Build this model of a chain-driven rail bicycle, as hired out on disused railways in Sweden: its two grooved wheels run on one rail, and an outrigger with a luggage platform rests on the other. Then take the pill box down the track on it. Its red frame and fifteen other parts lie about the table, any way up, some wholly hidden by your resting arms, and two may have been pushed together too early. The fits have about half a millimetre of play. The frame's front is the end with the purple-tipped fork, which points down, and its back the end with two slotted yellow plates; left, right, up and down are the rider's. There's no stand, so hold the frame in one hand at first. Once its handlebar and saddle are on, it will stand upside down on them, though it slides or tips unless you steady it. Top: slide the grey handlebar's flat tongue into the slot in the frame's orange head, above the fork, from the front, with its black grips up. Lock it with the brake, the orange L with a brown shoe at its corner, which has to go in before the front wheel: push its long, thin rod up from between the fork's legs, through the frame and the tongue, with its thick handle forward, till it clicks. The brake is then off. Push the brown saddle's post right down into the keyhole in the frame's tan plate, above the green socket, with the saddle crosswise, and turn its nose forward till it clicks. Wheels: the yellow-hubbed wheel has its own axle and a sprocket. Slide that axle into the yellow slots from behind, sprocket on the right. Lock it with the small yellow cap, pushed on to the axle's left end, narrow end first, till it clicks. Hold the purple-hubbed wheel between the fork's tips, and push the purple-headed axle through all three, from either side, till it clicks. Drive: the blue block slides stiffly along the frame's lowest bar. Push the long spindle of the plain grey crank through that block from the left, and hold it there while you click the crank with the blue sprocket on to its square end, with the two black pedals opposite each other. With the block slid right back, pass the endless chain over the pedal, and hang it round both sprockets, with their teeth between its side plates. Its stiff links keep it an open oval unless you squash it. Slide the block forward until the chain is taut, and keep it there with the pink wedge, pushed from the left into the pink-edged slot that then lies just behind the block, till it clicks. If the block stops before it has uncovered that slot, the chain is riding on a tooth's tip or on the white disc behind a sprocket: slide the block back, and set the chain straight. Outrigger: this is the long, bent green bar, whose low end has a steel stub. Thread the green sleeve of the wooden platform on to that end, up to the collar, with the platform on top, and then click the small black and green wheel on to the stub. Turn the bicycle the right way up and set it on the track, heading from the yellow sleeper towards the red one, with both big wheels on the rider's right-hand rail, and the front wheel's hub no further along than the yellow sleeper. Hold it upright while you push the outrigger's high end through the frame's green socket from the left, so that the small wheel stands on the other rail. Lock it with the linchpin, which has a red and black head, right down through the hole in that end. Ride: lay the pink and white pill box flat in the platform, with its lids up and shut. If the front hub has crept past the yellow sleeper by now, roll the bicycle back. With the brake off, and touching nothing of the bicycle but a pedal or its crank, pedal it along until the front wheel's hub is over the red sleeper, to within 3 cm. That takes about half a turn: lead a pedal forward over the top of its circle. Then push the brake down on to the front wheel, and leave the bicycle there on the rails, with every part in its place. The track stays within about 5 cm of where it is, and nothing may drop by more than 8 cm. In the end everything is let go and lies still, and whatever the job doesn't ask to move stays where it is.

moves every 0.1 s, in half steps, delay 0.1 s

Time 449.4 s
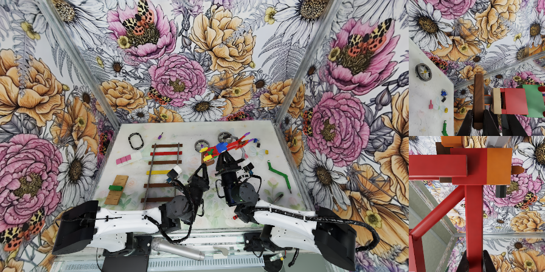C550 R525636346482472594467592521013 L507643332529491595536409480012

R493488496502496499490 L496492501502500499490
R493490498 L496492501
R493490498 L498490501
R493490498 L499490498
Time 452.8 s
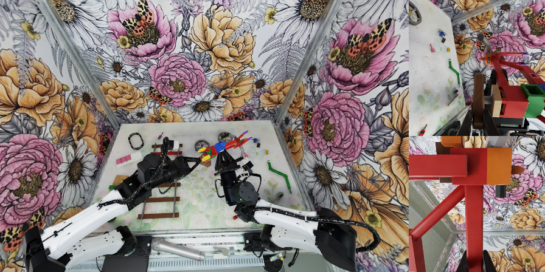C550 R523635346479472594468592521014 L503640334585522548535408480012

R506500500 L509498504482550511490
R506502500 L507498504482548511490
R504500501 L507500504480548511490
L505500503480548511490
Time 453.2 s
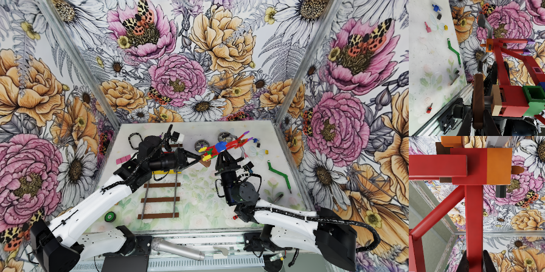C550 R524635346481471594468592521014 L503640336592530525535409480012

L505500503480550511490
L502502501480548509490
R496502499 L502502499480548509490
R494502500 L499504498480548509490
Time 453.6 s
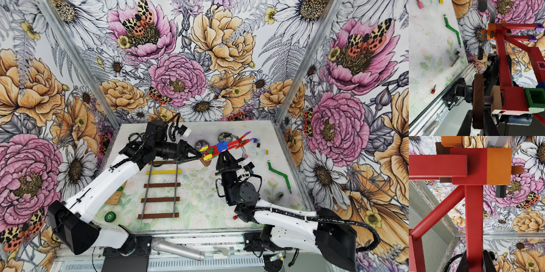C550 R525635346483471594467592522014 L504639338593537499536409479012

R494502500 L499504496479542507490
R491504498499496496490 L496506493481536507490
R489504499499494496490 L493506489485522504490
R489504499499494496490 L493506487486514502490
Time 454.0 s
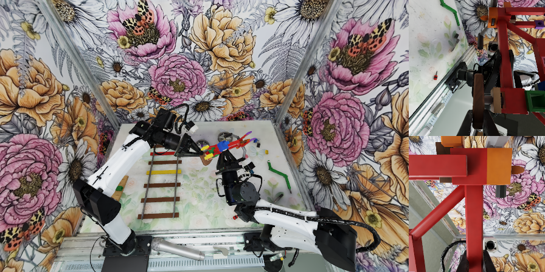C550 R526635346484471594466591522014 L505639340589541479536410476012

R489504499499494496490 L493506487487506499490
R496504499 L497506490487504499490
R501504502 L502506493489504499490
R502506501 L503506495489504499490
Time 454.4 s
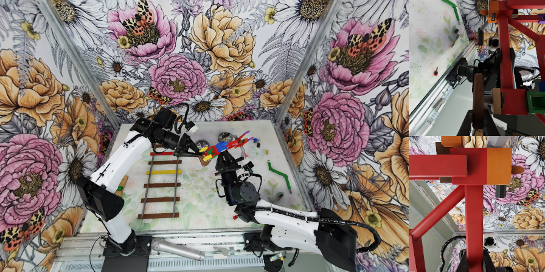C550 R524634346480471594466592521014 L504639339588541476536410476012

R503504503 L503506497489504499490
R505504503 L503504497492502500490
R505502503 L501500498494500500490
R504500501
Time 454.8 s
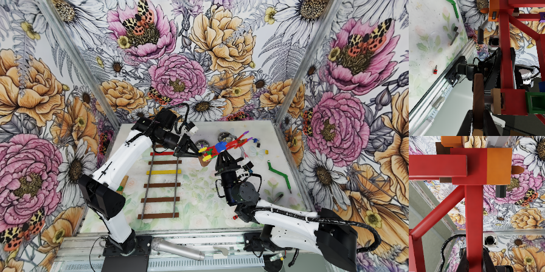C550 R524635346479472594467592521014 L504639339588540474535409477012

R504500501
R504500501
R504498501
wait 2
L502504499498500501514
L502508501501498502512
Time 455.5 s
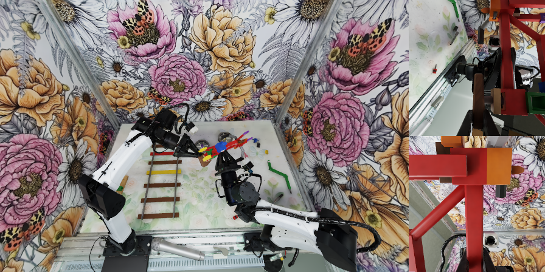C550 R524635346480472594467592521014 L504639339588540474536409479012

L502508501502500501510
R502494499 L501510504
R502494499 L499506502
R502494499 L499502502
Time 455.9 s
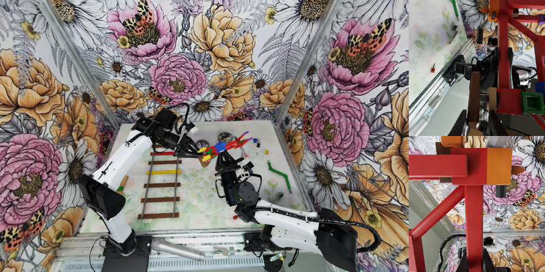C550 R524636346480473594469593520014 L504639338588540474536409481023

R502494499
R502494499
R502494499 L491500504
R501494498 L483496506
R502496499 L468488510504498501500
L455484510504496501500
L453476502505488497500
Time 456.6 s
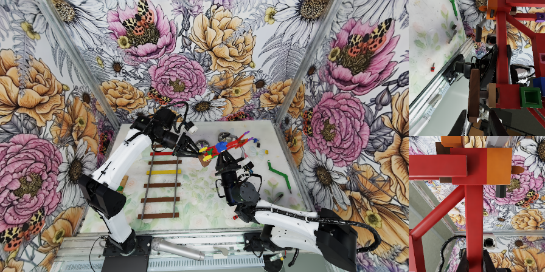C550 R524635346480472594468592521014 L502637338588539474535408480023

L458474488509484494500
R497484495506492507490 L458472459510476489505
R496478491510488508490 L459460445514468482505
R488482487515474502490 L472462447517466477506
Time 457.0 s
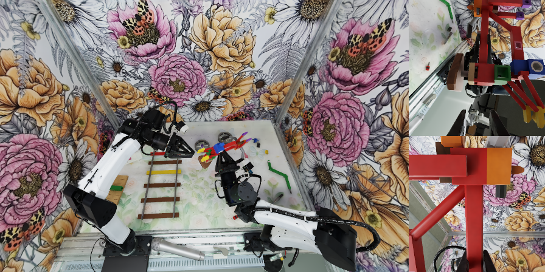C550 R524638347480475595472594519014 L496632333592534480531406484026

R483484482520464499490 L492466461518466475500
R477484469524450498490 L517482494514474482500
R468480455528438497490 L532500521510478489500
R448476441531424494490 L529506542508480498500
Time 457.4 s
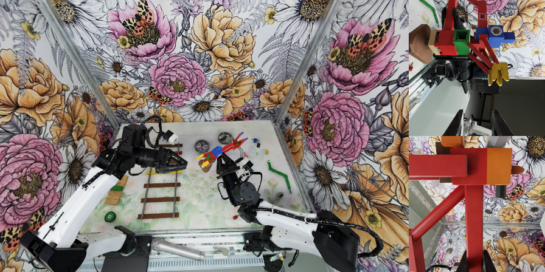C550 R522643346466475591478596518014 L493626320597522489520404482030

R430472431531416492490 L516518547507478502500
R407464429531410492490 L507516544509478504500
R397458430529410491490 L504520540508480506500
R403458436525418492490 L503524536508482506500
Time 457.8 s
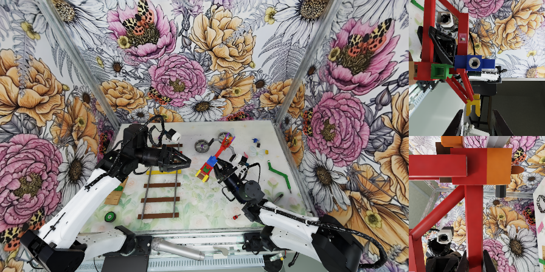C550 R514648341434476571483597517014 L496625321598519491517403483030

R417444441524426498490 L503524534508482508500
R436434446524436504490 L502522532508484506500
R451440453522444505490 L501516527506486507500
R467442461519458508490 L501510518505490505500
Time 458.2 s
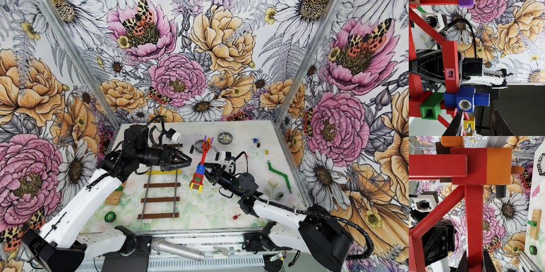C550 R501651336412482544488598515014 L496627324598521495520404482030

R479438466519468510490 L501506512503494503500
R489436474516480514490 L500504506
R496438485514488515490
R500442494512494515490
